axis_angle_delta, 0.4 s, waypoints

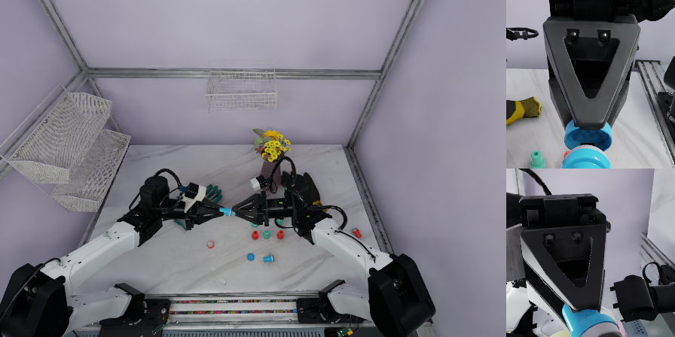R 215 -17 257, 0 99 -13, 1 -13 -99, 24. L 216 38 254, 1 -99 -13, -100 -1 1, 17. Camera -128 -52 866, 64 -1 -77, -1 -100 1

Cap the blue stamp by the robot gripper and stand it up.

right position: 0.2 0.1 -0.2; rotation: -0.04 0.94 -0.33 0.7; gripper: 0.0
left position: 0.1 0.0 0.1; rotation: -0.45 -0.89 0.08 0.8; gripper: 0.0
